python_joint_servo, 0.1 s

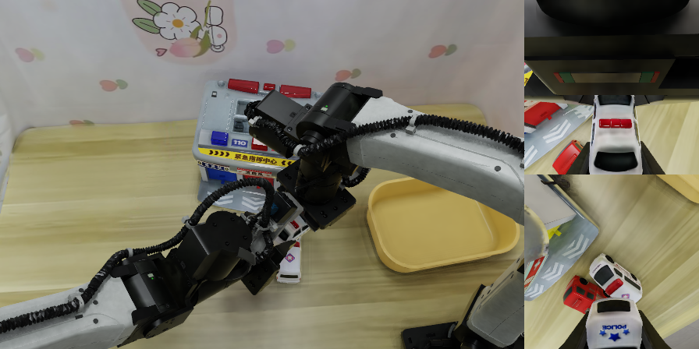R joints 45 98 78 -70 -3 105, 212 -85 124, -3 5 -100, -87 -50 1, 38. L joints -64 80 35 11 -5 -2, 183 -36 129, 44 -71 -55, -86 -52 -2, 38. Camera -47 25 752, 48 -7 -88, -14 -99 0
right.servo_j([0.787, 1.710, 1.369, -1.221, -0.059, 1.832])
right.gripper.move(0.038)
left.servo_j([-1.123, 1.389, 0.618, 0.188, -0.091, -0.034])
left.gripper.move(0.038)

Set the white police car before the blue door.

right.servo_j([0.787, 1.710, 1.370, -1.222, -0.057, 1.832])
right.gripper.move(0.060)
left.servo_j([-1.123, 1.389, 0.618, 0.189, -0.091, -0.032])
left.gripper.move(0.000)
